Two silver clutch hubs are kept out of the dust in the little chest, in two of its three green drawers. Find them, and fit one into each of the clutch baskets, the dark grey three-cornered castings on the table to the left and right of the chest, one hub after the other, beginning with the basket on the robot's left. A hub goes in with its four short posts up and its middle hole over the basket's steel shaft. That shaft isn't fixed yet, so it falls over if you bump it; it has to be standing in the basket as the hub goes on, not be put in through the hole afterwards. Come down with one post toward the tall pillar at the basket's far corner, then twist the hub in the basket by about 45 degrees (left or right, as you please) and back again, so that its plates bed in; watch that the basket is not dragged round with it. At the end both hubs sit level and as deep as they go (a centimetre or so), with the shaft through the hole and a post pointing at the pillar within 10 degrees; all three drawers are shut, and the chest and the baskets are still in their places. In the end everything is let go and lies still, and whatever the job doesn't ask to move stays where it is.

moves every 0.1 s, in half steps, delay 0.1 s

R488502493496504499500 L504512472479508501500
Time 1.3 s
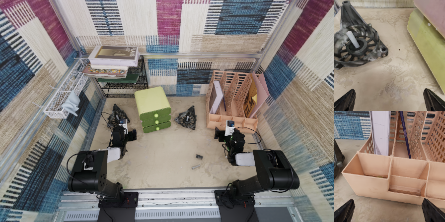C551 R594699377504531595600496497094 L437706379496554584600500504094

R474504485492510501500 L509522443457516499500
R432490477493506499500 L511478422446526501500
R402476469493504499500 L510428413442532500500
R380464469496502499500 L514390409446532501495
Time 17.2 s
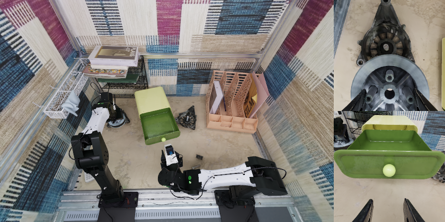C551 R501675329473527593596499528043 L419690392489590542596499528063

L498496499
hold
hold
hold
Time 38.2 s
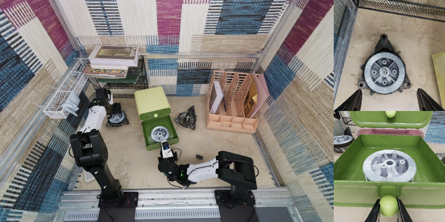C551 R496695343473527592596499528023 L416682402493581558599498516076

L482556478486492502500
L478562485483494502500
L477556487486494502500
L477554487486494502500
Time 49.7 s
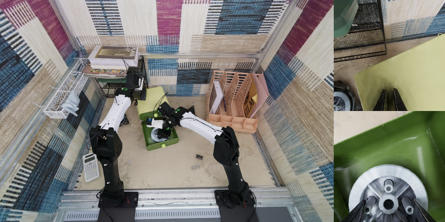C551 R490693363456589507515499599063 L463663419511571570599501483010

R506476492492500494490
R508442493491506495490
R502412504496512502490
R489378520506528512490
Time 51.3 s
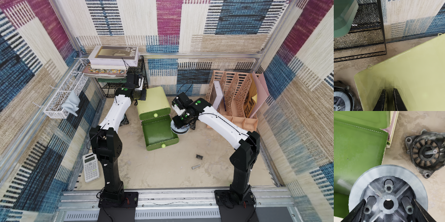C551 R522676371483593532589501545063 L463663419511571570599501483010

R563470572527590511490
R546486567525590510490
R534506563522590507490
R520530562518590504490
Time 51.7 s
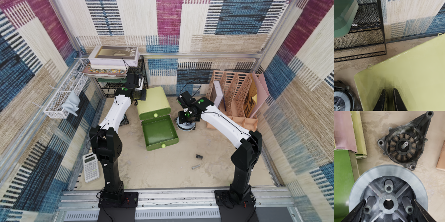C551 R531676376496592540600501507063 L463663419511571570599501483010

R510548561516590500490
R500542561517582498490
R494530556520574498490
R491508554521554499490
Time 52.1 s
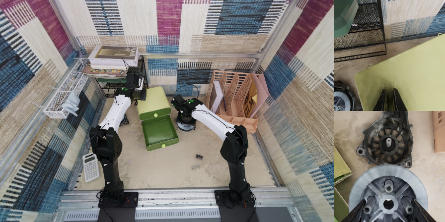C551 R532688381514593534595498469063 L463663419511571570599501483010

R492496549522536497490
R502484540521522496490
R508478532521514493490
R509476527519510492490
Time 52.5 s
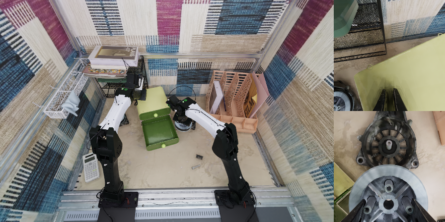C551 R530692384518593533589500454063 L463663419511571570599501483010

R509474527519508492490
R508474529519506492490
R506476531519506492490
R506478528518504494490
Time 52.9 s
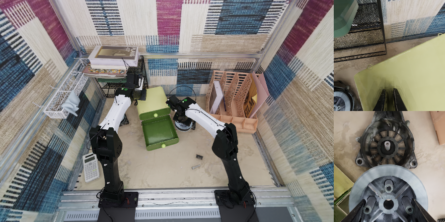C551 R530691385519592534588500452063 L463663419511571570599501483010

R507486521513504493490
R507494513509502495490
R504496511505502497490
R501498506
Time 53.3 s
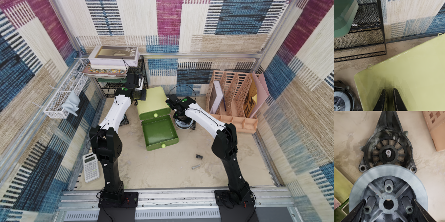C551 R531689387522590538587500451063 L463663419511571570599501483010

hold
hold
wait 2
R507500513 L498484496497502500500
R515500527 L497464490
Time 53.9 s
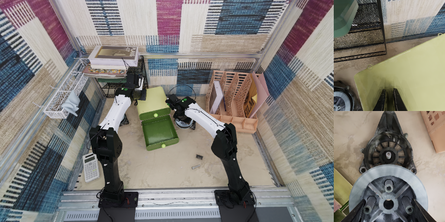C551 R531689388522589539587500450063 L463663419511571569599501483010

R523502541 L480454454502502501500
R530504549 L462446429513502500500
R539506554497502498490 L441446394516500500500
R539508551 L430446376516500500500
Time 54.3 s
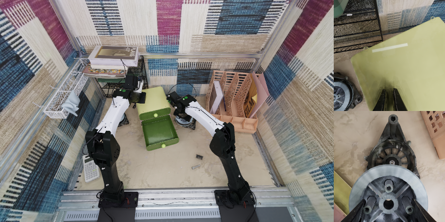C551 R532689394522588541586502449063 L462663408514575564598499480010

R535510543494498495490 L427446383522496502500
R531512535492496497490 L433446391527496501500
R525516523492496497490 L458426405547498499500
R522518515494496498490 L473408415562498496500
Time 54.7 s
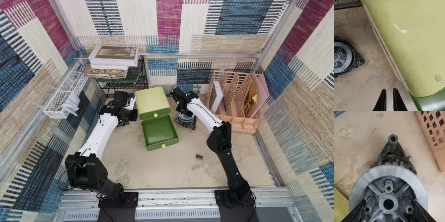C551 R537690402524588541586501448063 L453670379514583554598496480010

R516520505493496499490 L490412419571498495500
R512520504494496501490 L503418426573498494500
R509526505494498501490 L507430429573494494500
R509528505 L507434429573488494500
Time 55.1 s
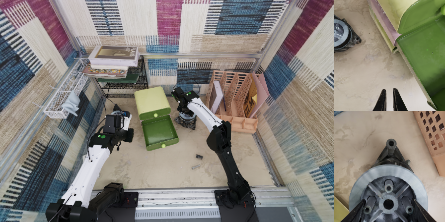C551 R538692404525588540586499449063 L452675353518577561597496477010

R508524506 L503430441580478492500
R508528506 L498426450586470489500
R508522503 L531422474591472472491
R508516503 L560416492594476455491
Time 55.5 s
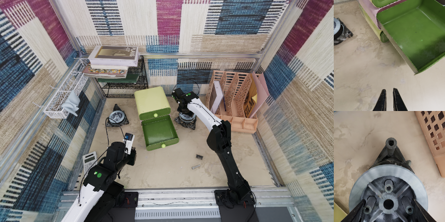C551 R539694404525588540586499449063 L458681333522564574595502470006

R506510502 L597424513584482442500
R506510502 L616420528575484427500
R507510501 L611420550559482429500
R507510501 L615426561548486433500
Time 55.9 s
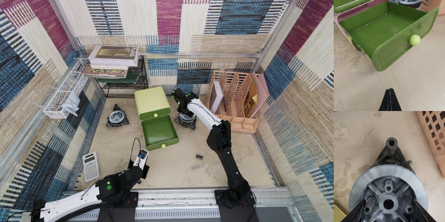C551 R539695405525588540586499449063 L475693326534545582590510457000

R507508498 L602446552535490449500
L586470545527494465500
R497498498 L567452538526494464500
R494490498 L548416536528492455500
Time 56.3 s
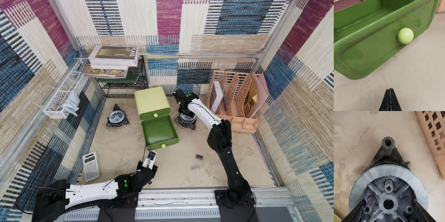C551 R540698405525589538586497449063 L483705329531546583589517458000

R496488499 L545368536532490441500
R497488500 L541368535530490442500
R497486500 L534386532526488451500
R498488499 L529394531523488457500
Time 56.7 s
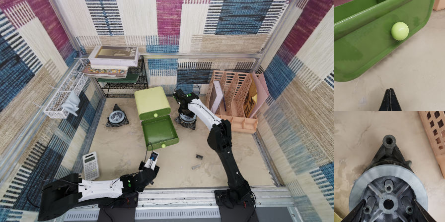C551 R540698405524589538586498449063 L485704330533542584589514458000

R500488500 L526402528521490461500
R502488501 L523416523519492464500
R502488501 L516440515512494472500
R500488500 L511462509508496481500
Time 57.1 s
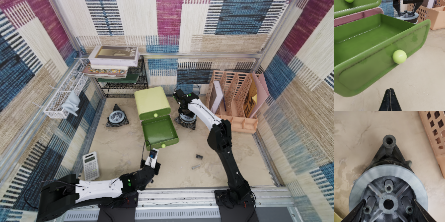C551 R540698405524589538586498449063 L488695332535532588592507461000

R500488500 L508474506506498487500
R500488500 L506482505503500490500
R500490500 L504492501502500494500
R500492500 L504498498
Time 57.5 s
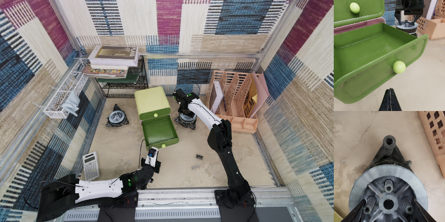C551 R540697405524589538586498449063 L489691333535527589593502463000

R502496501
L500506500
L500506500
L500506500
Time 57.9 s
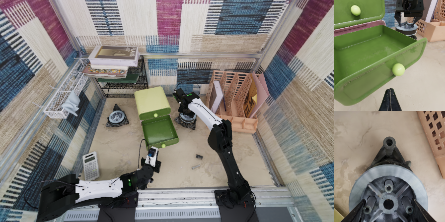C551 R540697405524589538586499449063 L489691334535526590593501463000

hold
hold
hold
hold
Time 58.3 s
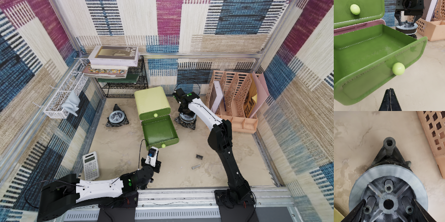C551 R540696405524589539586499449063 L489691334535527590593502463000

hold
R502506501
R502510501
R503516502
R505520504
R503520502
R503516502
R503510502
R503508502
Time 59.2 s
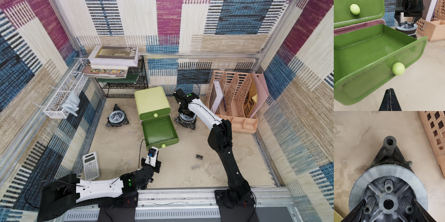C551 R540697405524589539586499449063 L489691334535527590593502463000

R504510501
R504510501
R504508501
R503504500
hold
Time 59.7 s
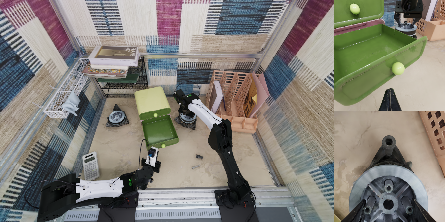C551 R540699405524589538586499449063 L489691334536527590593502463000

hold
hold
hold
hold
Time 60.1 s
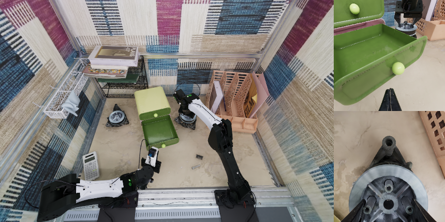C551 R541699405524589538586499449063 L489691334536527589593502463000

hold
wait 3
R500504500
R500508500
R500510500
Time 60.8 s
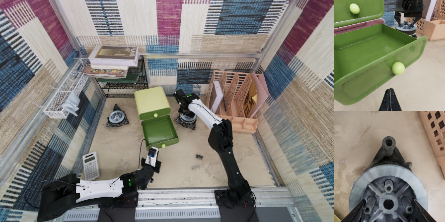C551 R541699405524589538586499449063 L489691334536527589593502463000

R499510502
R499504502
hold
R498498503
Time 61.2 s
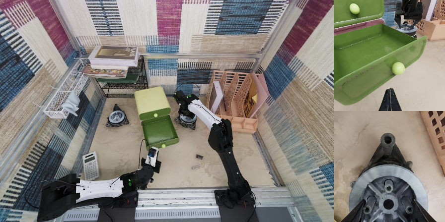C551 R541701405524589538586498449063 L489691334536527589593502463000

R499496502
hold
hold
hold
hold
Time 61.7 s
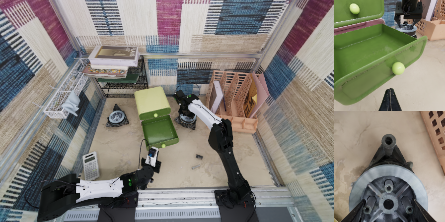C551 R541700405524589538586499449063 L489691334536527589593502463000

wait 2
R496510505 L494502521
R494516511503500502490 L486504540
R495526509 L478502569501498498500
R498536506 L483498583502500497500
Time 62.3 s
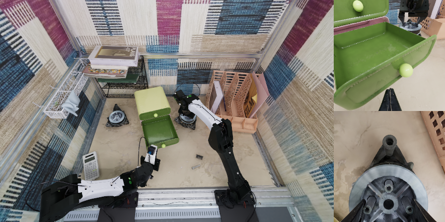C551 R540701406524589539586499449063 L487693338532529590594503466000

R500532500 L483492602505492494500
R499522502 L488480615510484490500
R498512503502498501490 L488464628517474488500
R500518500 L481458633520468488500
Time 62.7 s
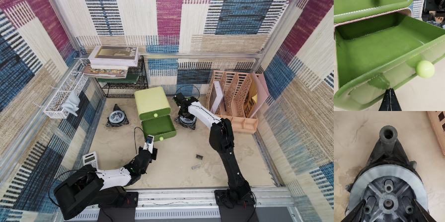C551 R541705405524589539586499449063 L481698354521534592597505476000

R500518500 L476456627520472488500
R500514500 L473458619519476489500
R500506500 L475464593516486492500
R500506500 L484472572512494494500
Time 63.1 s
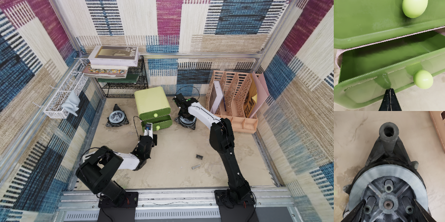C551 R541707405524589539586499450063 L477696374508529595600503491000

R500504500 L490476551511500496500
R500504500 L493480541508502496500
R500504500 L499482527508502496500
R500504500 L502484517508502496500
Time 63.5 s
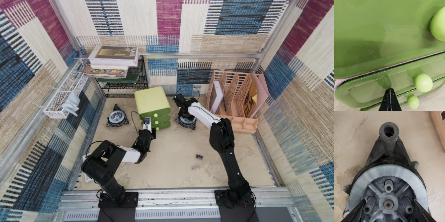C551 R541707405524589539587499450063 L474695382506527596600502493000

R500504500 L506480492507502498500
R500504500 L507476472507500498500
R500504500 L508470432507500498525
R500504500 L507468398507498498525
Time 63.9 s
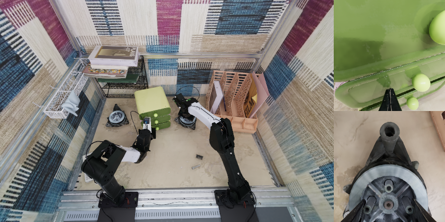C551 R541707405523589539587499450063 L475693381507527596600502492004

L501472383504496498540
L492480387501494498534
L484494414498490499534
L480504435497488500518
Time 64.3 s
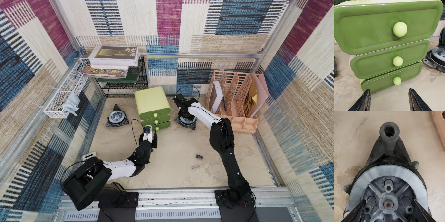C551 R541707405523589539587499450063 L479687363511522597599501488058

L478514467496488502507
L479518481495490503500
L482512491497492500500
L486508492
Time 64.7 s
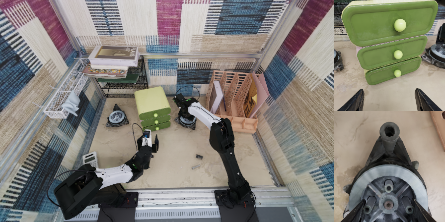C551 R541707405523589539587499450063 L477688358508524597600502491070

L491504493
L491504493
L494502495
L495502496
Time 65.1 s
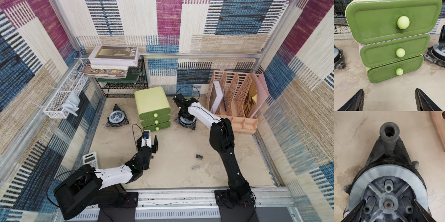C551 R541707405523589539587500450063 L476688357506524597600502493070

hold
hold
hold
L502496501
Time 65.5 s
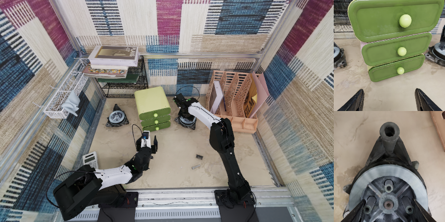C551 R541707405523589539587500450063 L476689357506524597600501494070

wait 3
R498498503500498500490
R495496506502494501490
R492496507502486501490
R491496508502480501490
R491496508504474501490
R489494507503468502490
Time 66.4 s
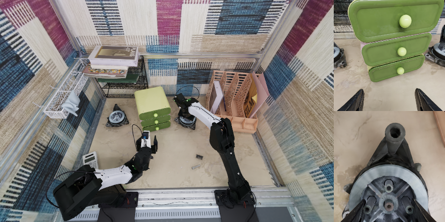C551 R540707406522589540589499455063 L476689357506524597600501494070

R488494506503462502490
R486494504503458502490
R485494503503454502490
R483494502503450502490
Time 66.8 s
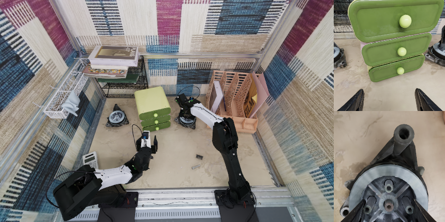C551 R540707406515589543595499468063 L476689357506524597600501494070

R482494501503444502490
R478494498503440502490
R478494495503434502490
R478494493502432504490
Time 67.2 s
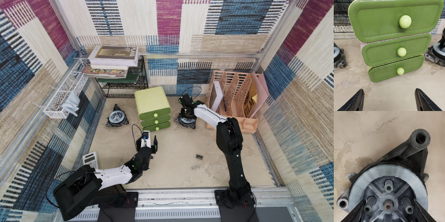C551 R540707407505589546600499491063 L476689357506524597600501494070

R479496491500430503490
R479496488499430504490
R482498488499438504490
R483498486499446504490
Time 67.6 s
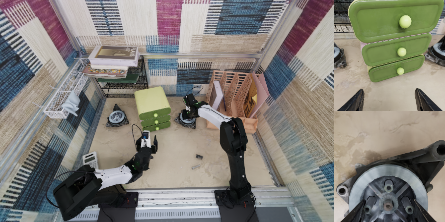C551 R540707407493589545598498519063 L476689357506524597600501494070

R486498489501462506490
R490500487501474506490
R490500487499482507490
R490500487498486506490
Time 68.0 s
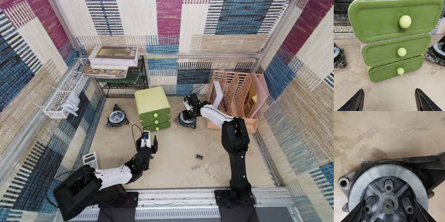C551 R540707407486589543594498534063 L476689357506524597600501494070

R489500489498490506490
R489500489498492506490
R489500489498492506490
R489498489498492506490
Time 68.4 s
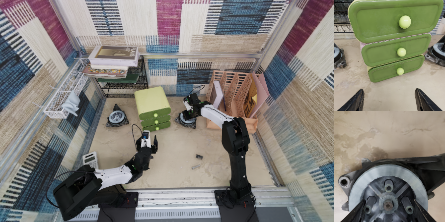C551 R540707407485589543593499536063 L476688357506524597600501493070

R491500488499494504490
R492500491499496504490
R492500491
R495500493
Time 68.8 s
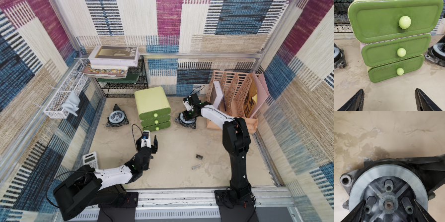C551 R540707406483589543593499538063 L476688357506524597600501493070

R495500493
R498500496
R498500496
R498500496
R498500496
R498500496
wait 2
R502504497497510500490
R508508499497520500490
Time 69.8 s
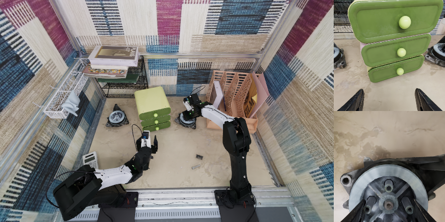C551 R540707406482589543593500538063 L476688357506524597600501493070

R511508499497536498490
R514508498498548496490
R517508498498560493490
R520508498498568493490
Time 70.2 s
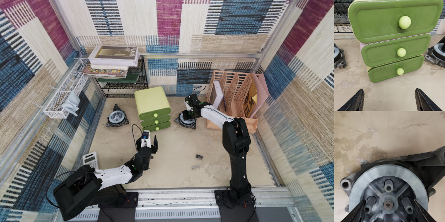C551 R540707405487589544597502524063 L476688357506524597600501493070

R520508498496570492490
R520508501499570492490
R518510509501566488490
R517510514504562488490
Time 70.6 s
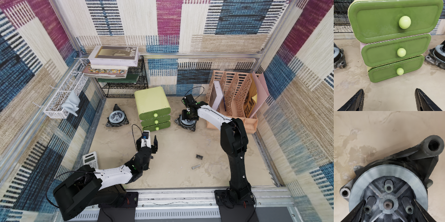C551 R540707402499591542600504494063 L476688357506524597600501493070

R516508515506556487490
R518508516506550487490
R518508516506546487490
R518508516507542485490
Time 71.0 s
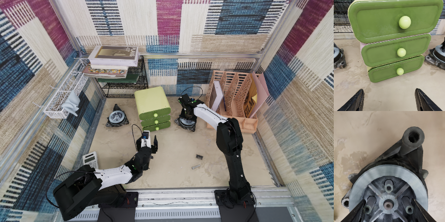C551 R540707402509592539595503470063 L476688357506524597600501493070

R518508516507538485490
R518508516506536482490
R514508518508530483490
R514508521508526483490
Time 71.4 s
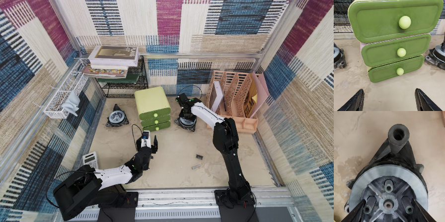C551 R540706402515592536589503455063 L476688357506524597600501493070

R511506521510518485490
R510504526510512485490
R509504525512508484490
R509504525512506484490
